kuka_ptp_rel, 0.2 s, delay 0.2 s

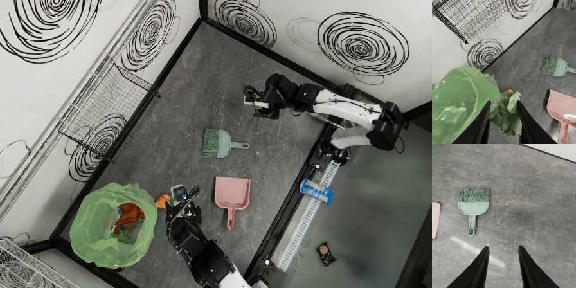R joints 0 75 51 -34 -14 -20, 325 -262 145, 51 25 -82, 42 -91 -1, 46. L joints -15 82 86 -44 6 31, 391 189 320, 71 -29 -64, -60 -73 -33, 39. Camera 282 127 1224, 10 -17 -98, -86 -51 0

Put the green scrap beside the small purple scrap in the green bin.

R: GRIP(46.2)
L: PTP_REL {A1 4.03, A2 1.79, A3 1.52, A4 1.91, A5 2.29, A6 0.74}
L: GRIP(34.7)
